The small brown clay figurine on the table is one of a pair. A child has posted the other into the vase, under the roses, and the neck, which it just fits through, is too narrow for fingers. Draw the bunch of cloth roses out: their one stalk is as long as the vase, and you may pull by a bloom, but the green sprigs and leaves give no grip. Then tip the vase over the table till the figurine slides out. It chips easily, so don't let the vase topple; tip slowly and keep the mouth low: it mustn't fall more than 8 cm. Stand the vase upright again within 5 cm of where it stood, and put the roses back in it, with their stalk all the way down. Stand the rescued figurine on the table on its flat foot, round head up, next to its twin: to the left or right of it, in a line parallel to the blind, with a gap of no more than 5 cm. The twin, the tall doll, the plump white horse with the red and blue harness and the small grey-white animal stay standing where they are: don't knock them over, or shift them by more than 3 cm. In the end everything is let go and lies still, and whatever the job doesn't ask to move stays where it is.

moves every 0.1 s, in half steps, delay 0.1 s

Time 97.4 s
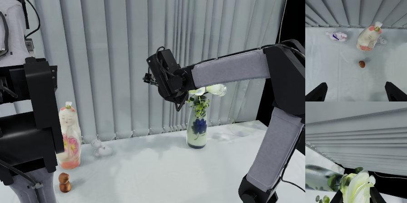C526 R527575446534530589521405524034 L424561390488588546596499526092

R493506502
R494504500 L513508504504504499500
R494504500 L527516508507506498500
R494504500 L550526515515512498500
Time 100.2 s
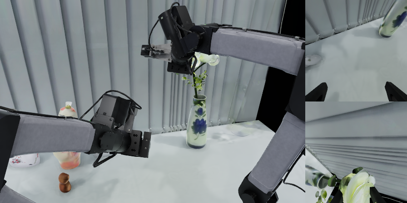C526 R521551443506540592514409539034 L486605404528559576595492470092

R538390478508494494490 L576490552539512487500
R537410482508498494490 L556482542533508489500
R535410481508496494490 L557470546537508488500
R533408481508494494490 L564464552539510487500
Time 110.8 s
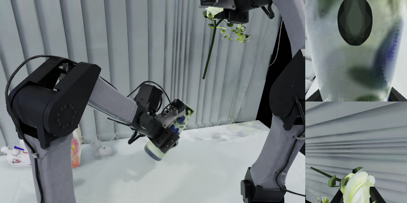C526 R543515440452533581497407536034 L511611421544567560559529425081

L433462438502514530490
L438464442503512526490
L430470440502512530490
L426476439500510534490
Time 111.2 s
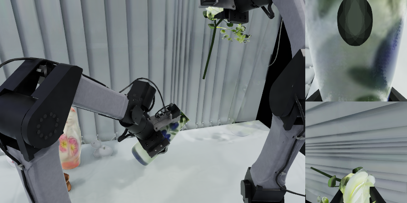C526 R543515440452533581497407536034 L502610412538576553548533418081

L429480445501508532490
L422486439500508534490
L417490436497508537490
L422490439499508533490
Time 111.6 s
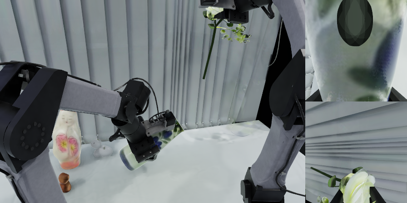C526 R543515440452533581497407536034 L495611405529583548538535415081

L420494439497508537490
L415498435497508539490
L421500437497508537490
L420502439495506536490
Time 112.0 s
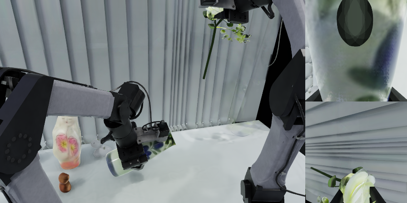C526 R543515440452533581497407536034 L485613396517589542526537411081

L427502445496506534490
L432500448497504532490
L437500452497504530490
L442498458497504530490
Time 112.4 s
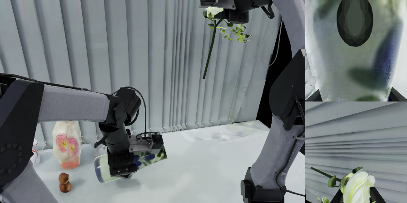C526 R543515440452533581497407536034 L478616391507592538518536408081

L449498462497504532490
L454498465497504532490
L456498466495504530490
L460502467494506536490
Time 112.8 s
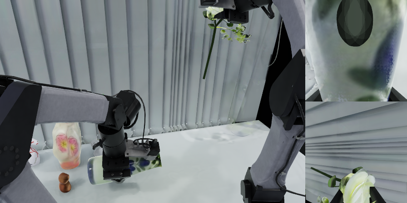C526 R543515440452533581497407536034 L475616389499593536513536408081

L459506469490506541490
L462506472491506537490
L463500477492504533490
L463488483497502530490
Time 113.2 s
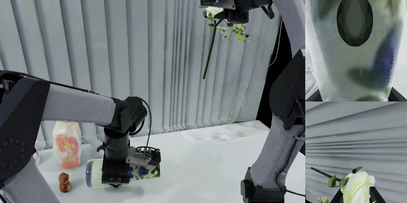C526 R543515440452533581497407536034 L474620386490594532504533406081

L467484484499502525490
L469482486500500521490
L470478487501500517490
L472478488501498517490
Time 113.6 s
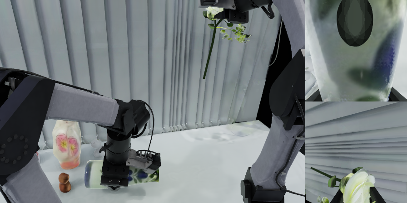C526 R543515440452533581497407536034 L473621386486594531502532405081

L472478488500500515490
L474478488500498513490
L480482490502498509490
L486486492500498506490
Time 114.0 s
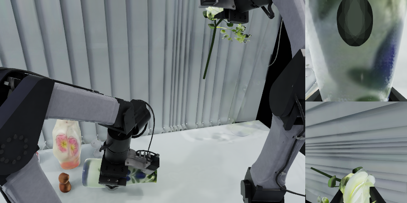C526 R543515440452533581497407536034 L471619385481593531500532405081

L492490493
L497494497
hold
hold
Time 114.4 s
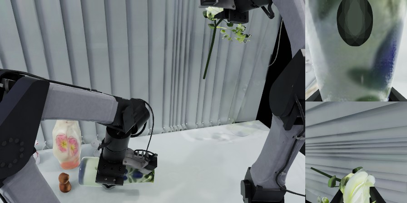C526 R543515440452533581497407536034 L469618384479593531500532405081

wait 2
L503502503502500501490
L504502501501500502490
L504504501500500508490
L502508501500500515490
L499510502499498518490
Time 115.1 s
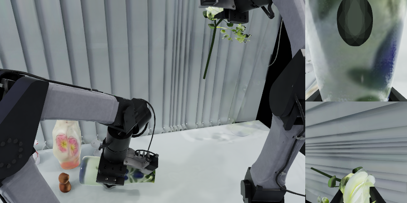C526 R543515440452533581497407536033 L471617385478592533497534406081

L496518499496496522490
L492520498495496525490
L490520497496496526490
L488518497496494526490
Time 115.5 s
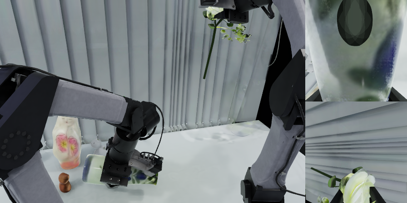C526 R543515440452533581497407536033 L472618385471590533494533406081

L487516496496494526490
L487512496496494526490
L485510494495496525490
L484508491495496524490
